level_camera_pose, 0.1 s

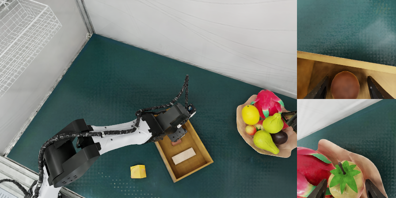R 531 702 255, -8 76 65, 75 48 -47, 60. L 112 752 253, 47 82 32, 56 0 -83, 64. Camera 774, -1 89 45, 100 2 0
R633675314492576565575548453060 L528688313547582532556500417064

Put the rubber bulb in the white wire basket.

R633675314492576565575548453055 L528688313547582532556500417059
